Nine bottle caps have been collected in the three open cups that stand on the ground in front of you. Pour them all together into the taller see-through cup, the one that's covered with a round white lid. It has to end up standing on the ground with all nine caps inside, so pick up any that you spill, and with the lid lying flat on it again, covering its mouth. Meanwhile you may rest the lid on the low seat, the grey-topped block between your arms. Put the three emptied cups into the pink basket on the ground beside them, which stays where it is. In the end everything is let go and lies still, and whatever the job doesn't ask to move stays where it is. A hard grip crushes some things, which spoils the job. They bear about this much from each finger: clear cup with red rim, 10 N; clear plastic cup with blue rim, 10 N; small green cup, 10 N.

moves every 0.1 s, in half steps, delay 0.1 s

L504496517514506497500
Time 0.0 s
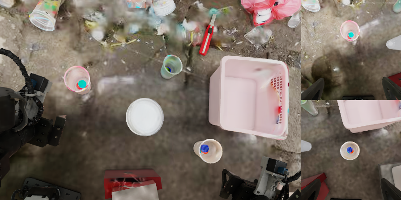C577 R586643216514588545595502468094 L458644258515589543595499469094

L509494537527510491500
L511508553538516487500
L513512561549522482500
L514522565555524480500
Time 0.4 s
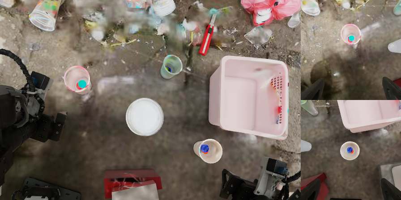C577 R586643216514588545595502468094 L458649262518586547594498467094

L515528568557526482500
L516504556548522486500
L516500558550524486500
L518500557554526485500
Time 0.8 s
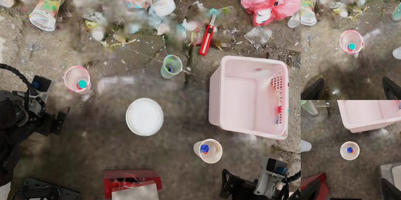C577 R586643216514588545595502468094 L457661268527577558592497460094

L512524551555526482500
L511528547555528482500
L507522548552524485500
L507512548549520488500
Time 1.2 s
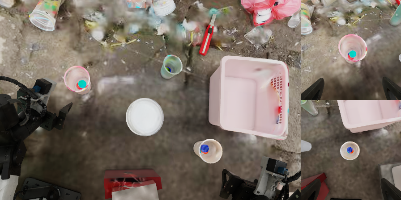C577 R586643216514588545595502468094 L457673272537566566589496454094

L506504544541516490500
L513508538529512493500
L516506531521510495500
L519502526517508494500
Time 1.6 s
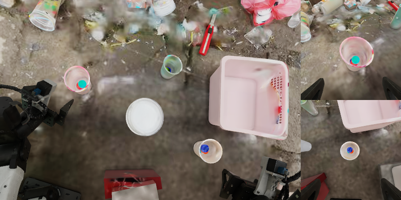C577 R586643216514588545595502468094 L457680277542556571587498450094

L517502520513508495500
L520504516509508494500
L519498510507508494500
L520498507505506495500
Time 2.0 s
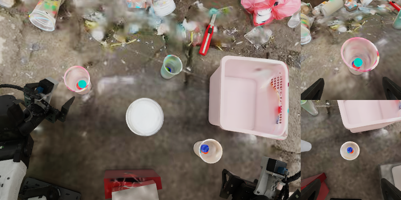C577 R586643216514588545595502468094 L457683279543554573586499450094

L522500505504506493500
L523506503502508493500
L521510503501506494500
L519506504501506496500
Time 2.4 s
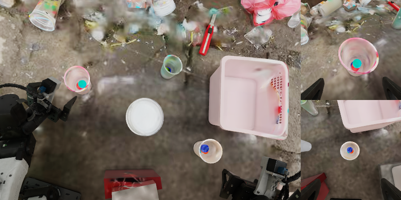C577 R586643216514588545595502468094 L458684280544554572586499449094

L517500504503506495500
L513496503503504495500
L511494502503504495500
L511494502503504495500
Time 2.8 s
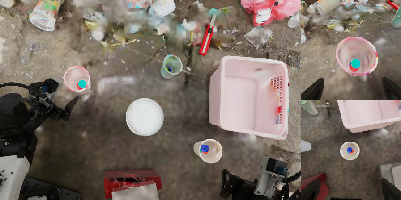C577 R586643216514588545595502468094 L459685280545554571585498448094

L511494502503504495500
L511494502503504495500
L511494502503504495500
L511494502503504495500
L510496500503504495500
L508498500
L506498499
L506498499
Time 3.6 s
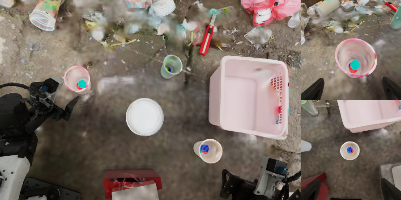C577 R586643216514588545595502468094 L460685280546553571585498447094

L504498499
L504498499
L504498499
L504498499
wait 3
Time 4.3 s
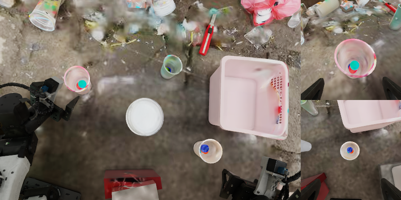C577 R586643216514588545595502468094 L460685280547552571585497447094

hold
hold
hold
L504500517504496501500
L507500537511494502500
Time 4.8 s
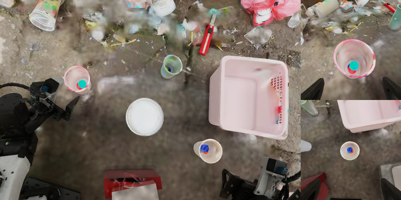C577 R586643216514588545595502468094 L461685280547552571584497446094

L521518553509494502500
L525534562507492504500
L517524552505492505500
L510514549507490504500
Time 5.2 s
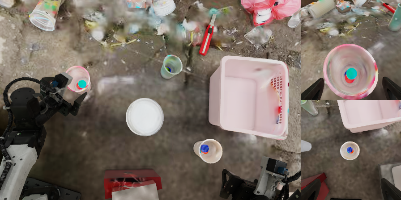C577 R586643216514588545595502468094 L467690285550552570583496444094

L504504550509490504500
L506504552509492504500
L506502550509492504500
L499488548511492503500
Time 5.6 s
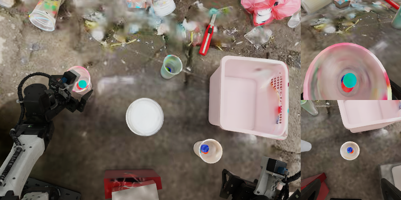C577 R586643216514588545595502468094 L470697289550553569583495444094

L496482542511492503500
L492478535509492504500
L491478529509492504500
L490480525507494504495
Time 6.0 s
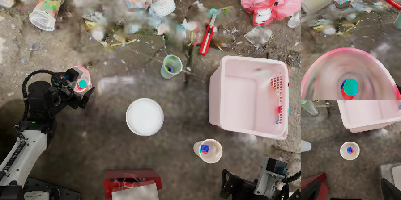C577 R586643216514588545595502468094 L472697291549552569583495444094

L490482525507494504495
L490482525507494504495
L489482523507494504495
L489482523507494504495
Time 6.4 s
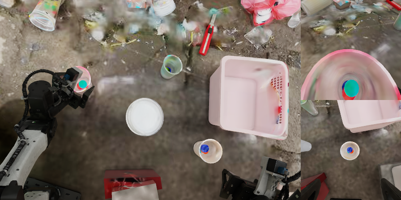C577 R586643216514588545595502468094 L472697292549552570583496444088

L489482523507494504495
L489482523507494504495
L489482523507494504495
L490486519507494504495
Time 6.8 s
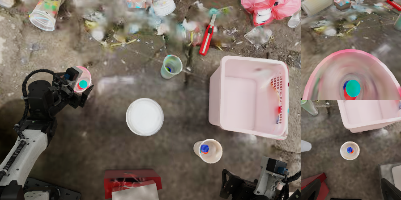C577 R586643216514588545595502468094 L471696293549552570583496445082

L493490512505496503495
L493498506503496503495
L501490496495502503509
L507484486488506503500
